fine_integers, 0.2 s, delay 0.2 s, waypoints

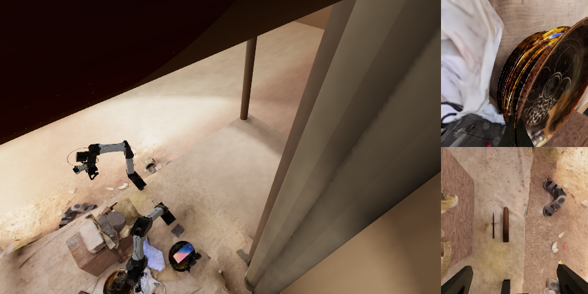R 277 -277 466, 49 -2 -87, -2 -100 1, 92. L 436 439 81, 51 -21 -83, 80 -23 55, 3. Camera 201 1102 1818, -47 -48 -74, -72 70 0
27717,-27734,46644,30179,-296,7987,9220,43629,43940,8065,21021,15501,4009,342

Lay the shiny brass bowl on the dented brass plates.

27722,-27735,46653,30177,-297,7994,9220,43340,43350,7264,21278,15574,3820,0
